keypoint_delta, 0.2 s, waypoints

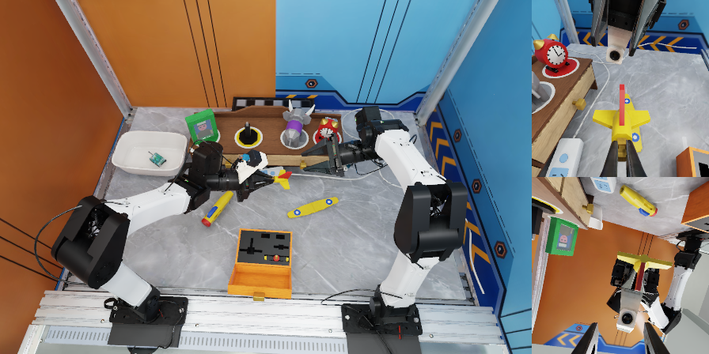R 97 672 476, -94 33 -1, 9 24 -97, 39. L -4 721 450, 92 33 21, 21 5 -98, 8. Camera 905, -1 84 54, 100 2 0

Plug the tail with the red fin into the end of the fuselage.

R499493492496489492495488501 L503484513507472496513467480
